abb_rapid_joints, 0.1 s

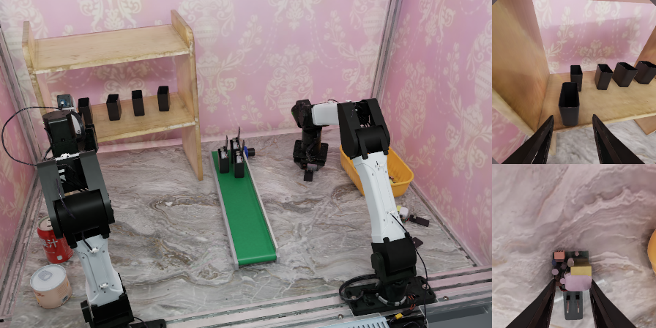R joints 7 133 106 -46 10 29, 512 -278 15, 29 -14 -95, -41 -91 1, 49. L joints 15 83 53 19 13 3, 456 381 257, 98 1 -20, 1 -100 0, 56. Camera -587 152 852, 80 -16 -58, -20 -98 0
T_ROB_R: MoveAbsJ [6.8,133.3,105.6,-46.2,9.7,29.2], vmax, fine, tool0;
T_ROB_R: g_MoveTo 48.6;
T_ROB_L: MoveAbsJ [14.5,83.0,52.7,18.7,13.0,2.7], vmax, fine, tool0;
T_ROB_L: g_MoveTo 55.8;

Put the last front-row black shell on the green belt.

T_ROB_R: MoveAbsJ [6.8,133.2,105.5,-46.2,9.7,29.2], vmax, fine, tool0;
T_ROB_R: g_MoveTo 42.5;
T_ROB_L: MoveAbsJ [14.1,85.9,54.6,19.7,11.7,2.2], vmax, fine, tool0;
T_ROB_L: g_MoveTo 56.5;
